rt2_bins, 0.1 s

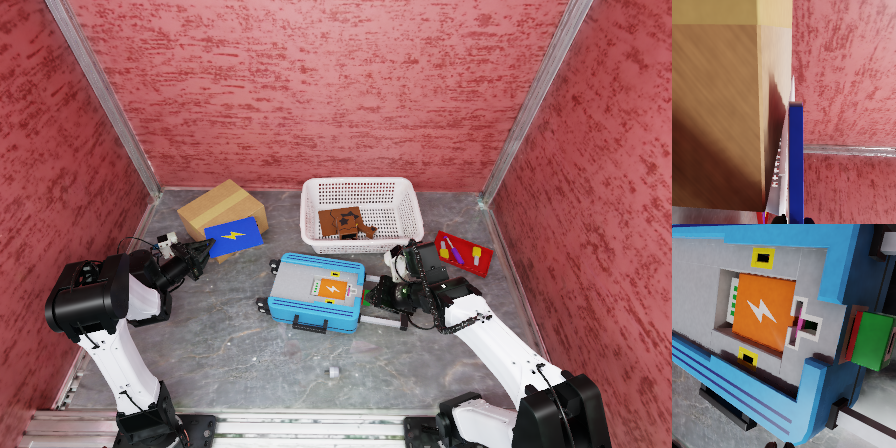R 258 -133 149, 33 61 -73, 5 -78 -63, 0. L 426 285 122, 80 -59 -7, 6 -4 100, 5. Camera -135 -45 882, 64 -1 -77, 1 -100 1

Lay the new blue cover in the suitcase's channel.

0 126 133 134 126 121 127 255 122 118 128 130 128 119 255
